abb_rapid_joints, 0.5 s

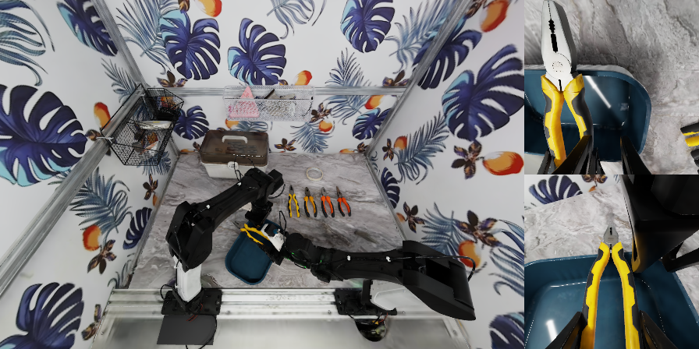R joints 65 86 30 28 6 5, 186 49 96, 46 75 -48, 84 -55 -4, 51. L joints -40 111 96 -80 3 -101, 254 72 115, -10 3 -99, 86 -50 -10, 26. Camera -53 60 802, 62 0 -78, 0 -100 0
T_ROB_R: MoveAbsJ [65.5,85.7,29.7,28.0,6.4,5.2], vmax, fine, tool0;
T_ROB_R: g_MoveTo 50.6;
T_ROB_L: MoveAbsJ [-40.4,111.2,95.7,-80.0,2.6,-100.6], vmax, fine, tool0;
T_ROB_L: g_MoveTo 25.6;

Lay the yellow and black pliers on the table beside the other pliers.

T_ROB_R: MoveAbsJ [64.7,84.7,29.7,30.4,7.9,4.8], vmax, fine, tool0;
T_ROB_R: g_MoveTo 8.9;
T_ROB_L: MoveAbsJ [-40.3,112.7,105.1,-89.7,2.7,-100.4], vmax, fine, tool0;
T_ROB_L: g_MoveTo 25.5;
